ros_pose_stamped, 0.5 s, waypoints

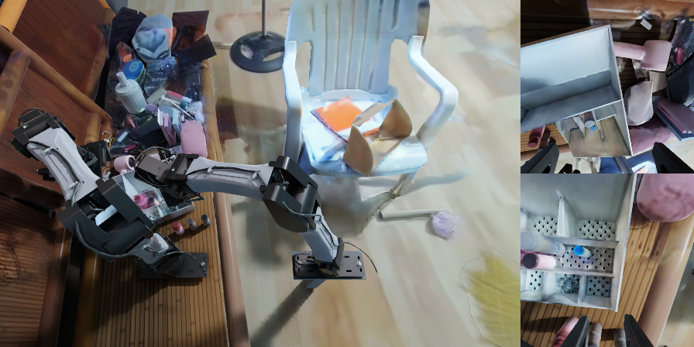R 192 202 124, 37 23 -90, 50 -87 -2, 33. L 207 392 202, 25 -4 -97, 95 21 23, 85. Camera -170 -28 856, 50 0 -87, 0 -100 0
right_pose: {position: {x: 0.1920, y: 0.2016, z: 0.1235}, orientation: {x: -0.942, y: -0.251, z: -0.211, w: 0.065}}
right_gripper: {position: 0.0327}
left_pose: {position: {x: 0.2075, y: 0.3919, z: 0.2021}, orientation: {x: 0.624, y: 0.771, z: 0.063, w: 0.109}}
left_gripper: {position: 0.0851}

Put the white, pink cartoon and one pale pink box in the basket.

right_pose: {position: {x: 0.1752, y: 0.1458, z: 0.1407}, orientation: {x: -0.917, y: -0.303, z: -0.240, w: 0.094}}
right_gripper: {position: 0.0917}
left_pose: {position: {x: 0.2372, y: 0.3839, z: 0.1975}, orientation: {x: 0.707, y: 0.696, z: 0.094, w: 0.085}}
left_gripper: {position: 0.0856}
